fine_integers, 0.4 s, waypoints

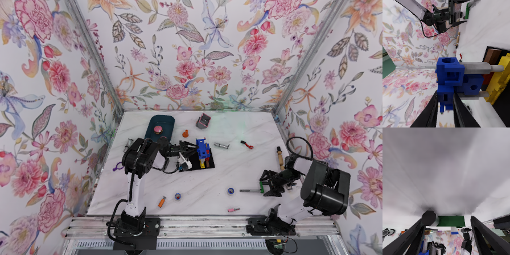R 179 -322 18, -4 45 -89, -100 4 6, 79. L 348 36 123, 13 -99 0, 0 0 -100, 26. Camera -124 71 882, 63 -1 -77, 0 -100 1
17872,-32179,1787,-19345,20323,5161,7855,34786,3572,12301,-1442,21519,-21577,2609

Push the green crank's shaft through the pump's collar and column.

17937,-32110,1596,-19437,20209,5117,7920,34780,3572,12304,-1463,21520,-21571,2114
